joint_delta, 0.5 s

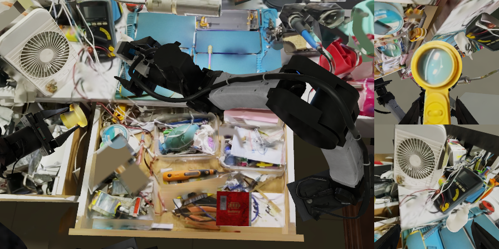R joints 41 119 70 32 0 -11, 442 79 136, 72 64 -27, 69 -70 18, 88. L joints 15 98 58 -33 63 -78, 354 252 120, 37 -82 -44, 87 15 46, 44. Camera -1 2 863, 31 -1 -95, -32 -94 -9

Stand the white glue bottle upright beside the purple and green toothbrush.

R468624695399641652501 L505485476517512503456
